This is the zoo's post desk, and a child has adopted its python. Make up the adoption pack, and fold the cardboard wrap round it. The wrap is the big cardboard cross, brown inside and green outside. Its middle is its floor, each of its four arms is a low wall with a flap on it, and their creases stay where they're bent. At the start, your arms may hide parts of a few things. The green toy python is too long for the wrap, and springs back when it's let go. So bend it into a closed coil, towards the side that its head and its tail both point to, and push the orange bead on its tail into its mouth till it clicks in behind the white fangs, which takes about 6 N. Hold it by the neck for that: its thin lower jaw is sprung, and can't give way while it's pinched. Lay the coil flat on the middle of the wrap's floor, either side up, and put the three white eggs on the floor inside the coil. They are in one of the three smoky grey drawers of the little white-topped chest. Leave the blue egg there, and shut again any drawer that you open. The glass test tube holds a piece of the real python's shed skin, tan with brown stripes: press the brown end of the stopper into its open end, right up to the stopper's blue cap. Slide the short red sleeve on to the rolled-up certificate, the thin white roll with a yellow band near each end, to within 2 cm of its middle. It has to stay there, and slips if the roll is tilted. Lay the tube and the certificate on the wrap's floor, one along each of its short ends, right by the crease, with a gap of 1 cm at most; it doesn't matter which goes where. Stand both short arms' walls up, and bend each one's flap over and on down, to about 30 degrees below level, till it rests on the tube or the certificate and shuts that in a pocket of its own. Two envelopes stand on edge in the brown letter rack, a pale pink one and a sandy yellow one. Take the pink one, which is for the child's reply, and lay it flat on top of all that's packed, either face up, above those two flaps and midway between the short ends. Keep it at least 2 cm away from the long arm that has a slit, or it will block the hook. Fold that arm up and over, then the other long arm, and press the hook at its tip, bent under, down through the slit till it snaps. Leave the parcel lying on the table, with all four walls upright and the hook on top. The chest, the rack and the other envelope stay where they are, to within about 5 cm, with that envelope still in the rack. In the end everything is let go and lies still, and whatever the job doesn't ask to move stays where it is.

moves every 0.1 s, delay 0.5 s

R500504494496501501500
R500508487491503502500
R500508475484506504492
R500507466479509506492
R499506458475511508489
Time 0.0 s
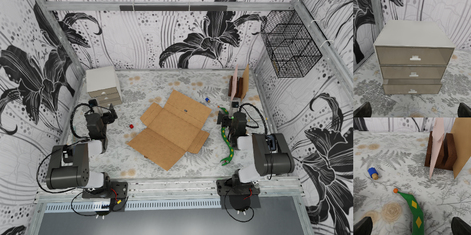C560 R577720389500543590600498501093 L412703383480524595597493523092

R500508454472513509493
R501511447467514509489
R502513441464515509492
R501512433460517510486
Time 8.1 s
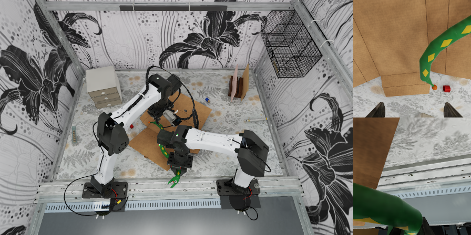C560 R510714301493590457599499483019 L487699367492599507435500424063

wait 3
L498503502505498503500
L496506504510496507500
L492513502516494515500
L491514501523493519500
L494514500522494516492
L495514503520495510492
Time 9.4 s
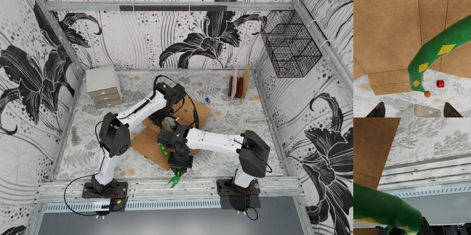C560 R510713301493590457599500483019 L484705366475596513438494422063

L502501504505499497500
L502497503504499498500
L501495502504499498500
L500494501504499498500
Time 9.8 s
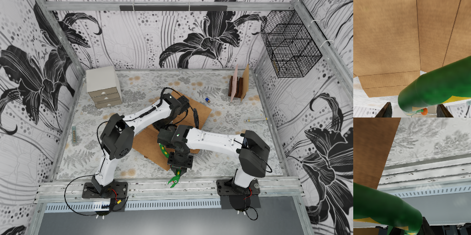C560 R510713301492590457599500483019 L483714364464591522440495420048

L500495501503499498500
L500494500503499498500
L501493501503499498460
L501494501503499499460
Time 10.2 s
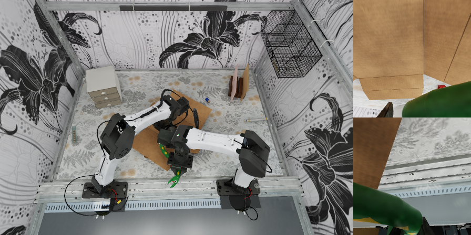C560 R510713301492590457599500483019 L483716365465590524440497420046

L501496500502499499476
L500499499500500500482
L500500500500500500483
L500499500500500500483
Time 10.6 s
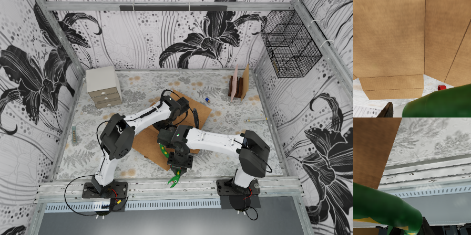C560 R510713301492590457599500483019 L483717365465590524440498420046

R503501502500500499490 L497499499500494499490
R506501505 L493499498501489499490
R511502509502500498490 L488498497502478498490
R516502513503500497490 L483497497503469497490
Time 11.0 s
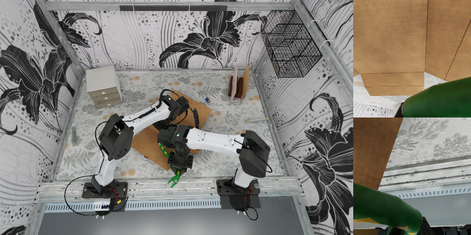C560 R510714301492591458599500483019 L483715365465590526441500419019

R519502517503501496490 L481497497503462496490
R520502519504501496490 L483497496503459494490
R521502519503502495490 L486500495502457493490
R521503518502502495490 L489504493501456493490
R520503519501503495490 L492507491500456492490
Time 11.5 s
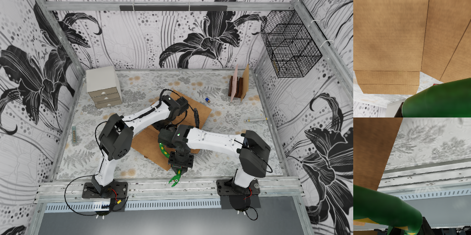C560 R511714302493591460599500484019 L481715364463590523450502413019

R519504519501504495490 L495509490499456492490
R518503519501505496490 L498510489498456492490
R516503519501506496490 L500510490497456491490
R514503520500507497490 L503510490496455491490
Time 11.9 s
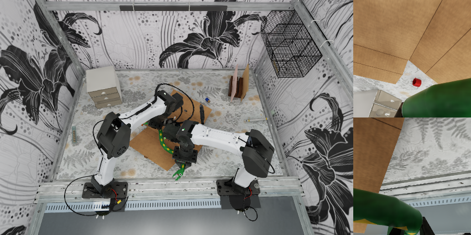C560 R515714309494594465598500482019 L475712364460590515481508402019

R512503521500508497490 L505510490496455491490
R509504523500510498490 L508511491495456491490
R507504523500511499490 L510511492495456490490
R503505524499514499490 L511512493494456491490
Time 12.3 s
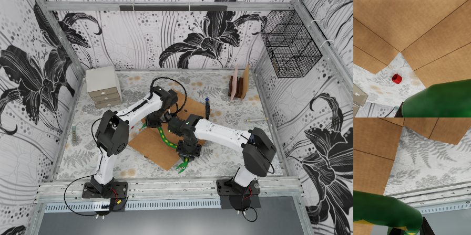C560 R519715317494595470597499477019 L471713362462592502522511403019

R500506526499515500490 L512513494493455491490
R498508527498518501490 L514514495492455491490
R496510527498520501490 L516516496491455491490
R494511527496523502490 L519517498490455491490
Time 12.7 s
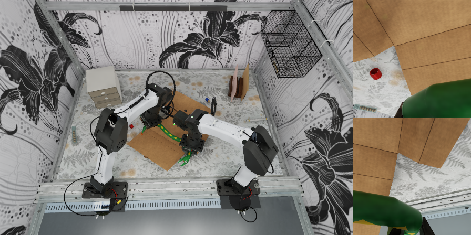C560 R523715324492596473595499469019 L470714360470595489560509421018

R493512527496525503490 L520517499489455491490
R491513528495528504490 L523517502488456492490
R489514528494531505490 L525517503488456492490
R487517529492534506490 L527518507487456494490
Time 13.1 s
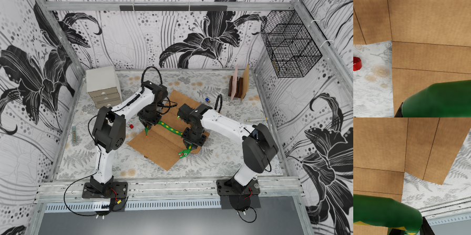C560 R523716333485596478589503454019 L471715359485597478590504457018

R485519530492537507490 L528518510486456495490
R484520529491538508490 L528518513486459496490
R484520528491538508490 L527517516487462498490
R486516522492530506490 L521514513489471498490
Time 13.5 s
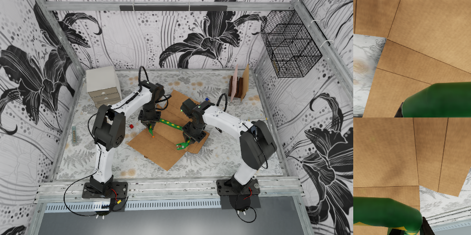C560 R522718342476595481575506435019 L475718359501596472600498497018

R489513517493523505490 L516511511491478498490
R492510510494514503490 L511508506493486497490
R495508506495509503490 L508506504494491496490
R497507504496505502490 L506506503494494496490
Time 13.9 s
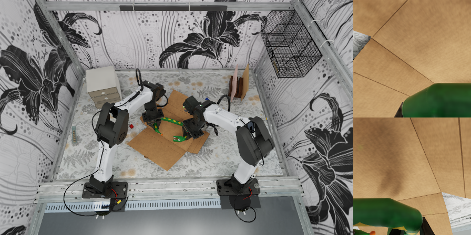C560 R518722350466593486549505413019 L482723362514593467594498535018

R498507503496504501490 L505506503495496496490
R498508502496503501490 L505506503495497496490
R498508501496503501490 L505506503495497496490
R498506501497502501490 L504505501496498496490
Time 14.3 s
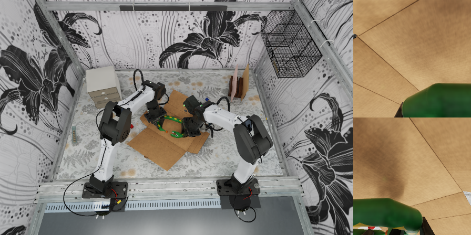C560 R516724354460591490530503405019 L485725364519592467585501552018

R498503500 L504501499497498496490
L503498499498499497490
L503498499
L503498499
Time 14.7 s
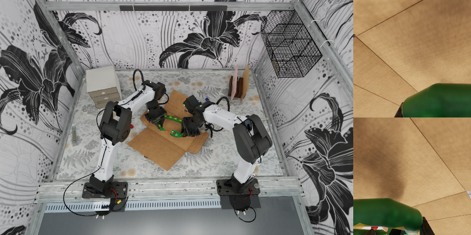C560 R516725354459591491528503404019 L485725365520592467584501554018

L502499499
L502499499
hold
hold
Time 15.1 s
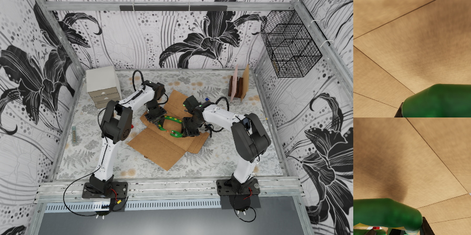C560 R515726355459591489526501404019 L486727366523591465583501556018

hold
R498500500 L503499499
R496500500 L505500498
R495500500 L507500497
